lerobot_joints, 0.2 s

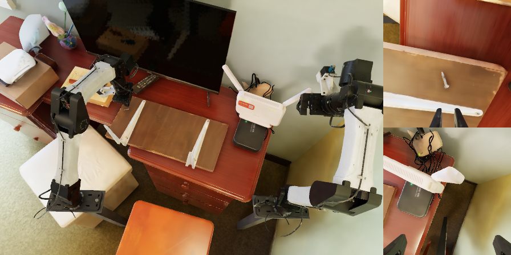R joints -13 77 97 -84 -6 -11, 272 -445 308, 45 1 -89, -1 -100 -2, 95. L joints -20 133 117 -76 1 -104, 421 250 72, -2 0 -100, 99 -11 -2, 15. Camera -163 -42 962, 47 0 -88, 3 -100 1
{"right_j1.pos": -13.4, "right_j2.pos": 76.7, "right_j3.pos": 96.6, "right_j4.pos": -84.2, "right_j5.pos": -6.3, "right_j6.pos": -11.1, "right_grip.pos": 100, "left_j1.pos": -19.6, "left_j2.pos": 132.5, "left_j3.pos": 117.4, "left_j4.pos": -75.9, "left_j5.pos": 0.5, "left_j6.pos": -103.7, "left_grip.pos": 16}

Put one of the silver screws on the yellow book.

{"right_j1.pos": -13.4, "right_j2.pos": 76.7, "right_j3.pos": 96.6, "right_j4.pos": -84.2, "right_j5.pos": -6.3, "right_j6.pos": -11.1, "right_grip.pos": 100, "left_j1.pos": -18.7, "left_j2.pos": 132.0, "left_j3.pos": 112.8, "left_j4.pos": -71.7, "left_j5.pos": 0.6, "left_j6.pos": -107.4, "left_grip.pos": 30}
